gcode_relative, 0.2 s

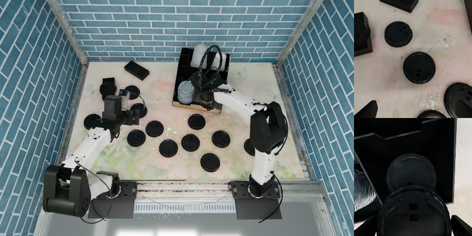R 401 -122 108, 45 -20 -87, -39 -92 2, 90. L 324 257 121, 68 -10 -72, -15 -99 0, 94. Camera -139 46 936, 47 -1 -88, 0 -100 1

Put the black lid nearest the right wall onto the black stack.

T1 G91 G1 X26.7 Y-4.8 Z-0.1 A0.6 B-0.9 C0.7 S87.9
T2 G91 G1 X0.0 Y0.0 Z0.0 A0.0 B0.0 C0.0 S94.2
